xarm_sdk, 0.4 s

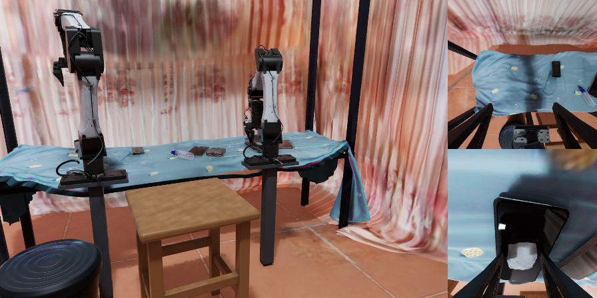R 280 -390 30, -3 0 -100, 11 -99 0, 59. L 276 372 316, 49 2 -87, 1 -100 -2, 95. Camera -1072 228 367, 92 -31 -25, -32 -95 0
right.set_servo_cartesian([280.0, -389.8, 29.5, -179.8, 1.9, 6.0])
right.set_gripper_position(533)
left.set_servo_cartesian([275.6, 372.4, 316.2, -178.8, -29.1, 0.2])
left.set_gripper_position(850)

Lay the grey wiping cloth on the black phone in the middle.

right.set_servo_cartesian([279.3, -390.3, 92.0, -179.5, 2.0, 5.5])
right.set_gripper_position(536)
left.set_servo_cartesian([275.5, 372.4, 316.2, -178.9, -29.1, 0.3])
